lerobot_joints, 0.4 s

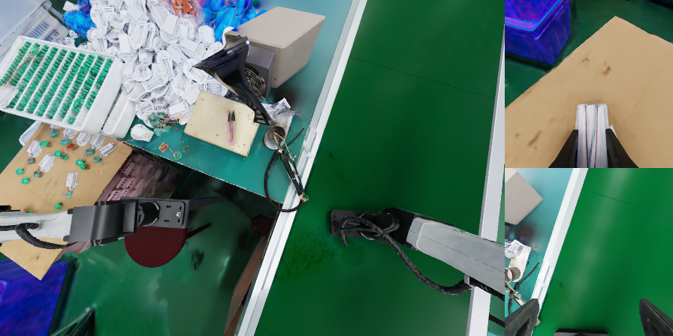R joints -12 78 98 -84 -7 -10, 276 -350 306, 44 3 -90, 0 -100 -3, 94. L joints 96 177 138 1 -7 -5, -95 1004 -119, -20 76 -62, 97 26 0, 26. Camera 74 4 442, 17 3 -99, 5 -100 -2
{"right_j1.pos": -12.4, "right_j2.pos": 77.8, "right_j3.pos": 97.6, "right_j4.pos": -84.3, "right_j5.pos": -6.7, "right_j6.pos": -10.2, "right_grip.pos": 100, "left_j1.pos": 96.3, "left_j2.pos": 177.4, "left_j3.pos": 138.2, "left_j4.pos": 0.9, "left_j5.pos": -6.8, "left_j6.pos": -5.4, "left_grip.pos": 27}

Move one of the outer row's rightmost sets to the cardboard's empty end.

{"right_j1.pos": -12.4, "right_j2.pos": 77.8, "right_j3.pos": 97.6, "right_j4.pos": -84.3, "right_j5.pos": -6.7, "right_j6.pos": -10.2, "right_grip.pos": 100, "left_j1.pos": 96.3, "left_j2.pos": 177.6, "left_j3.pos": 138.2, "left_j4.pos": 1.5, "left_j5.pos": -7.2, "left_j6.pos": -5.4, "left_grip.pos": 45}
